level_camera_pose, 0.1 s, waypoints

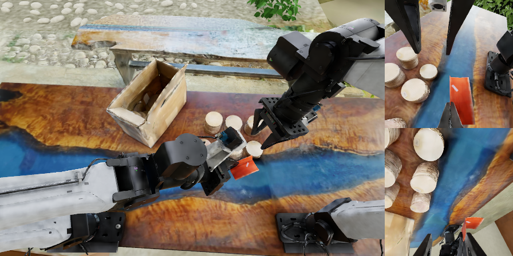R 169 410 182, -31 92 -23, 34 -11 -93, 41. L 101 433 125, 85 47 24, 36 -18 -92, 1. Camera 580, 1 89 46, 100 -1 0
R542603296469592477534489407041 L525608281585547524536482408001

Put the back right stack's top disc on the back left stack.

R548609304476595481536491407053 L526607281585546524536482408000
